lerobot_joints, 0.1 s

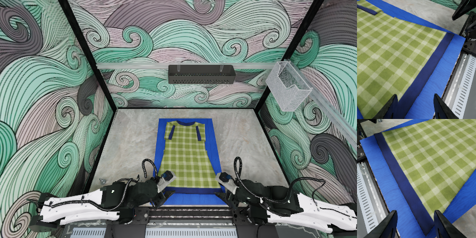R joints 76 24 31 -48 12 13, 81 -121 175, 39 67 -64, 85 -53 -3, 50. L joints -80 30 32 -41 -16 -18, 83 97 186, 40 -68 -61, -83 -55 6, 49. Camera -135 57 899, 65 0 -76, 0 -100 0
{"right_j1.pos": 76.2, "right_j2.pos": 23.8, "right_j3.pos": 31.1, "right_j4.pos": -48.0, "right_j5.pos": 12.1, "right_j6.pos": 13.5, "right_grip.pos": 54, "left_j1.pos": -80.1, "left_j2.pos": 30.4, "left_j3.pos": 32.0, "left_j4.pos": -41.2, "left_j5.pos": -16.4, "left_j6.pos": -17.8, "left_grip.pos": 53}

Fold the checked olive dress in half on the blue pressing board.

{"right_j1.pos": 85.4, "right_j2.pos": 29.3, "right_j3.pos": 34.6, "right_j4.pos": -51.6, "right_j5.pos": 33.3, "right_j6.pos": 33.0, "right_grip.pos": 54, "left_j1.pos": -86.5, "left_j2.pos": 29.1, "left_j3.pos": 34.8, "left_j4.pos": -53.2, "left_j5.pos": -34.5, "left_j6.pos": -34.1, "left_grip.pos": 54}
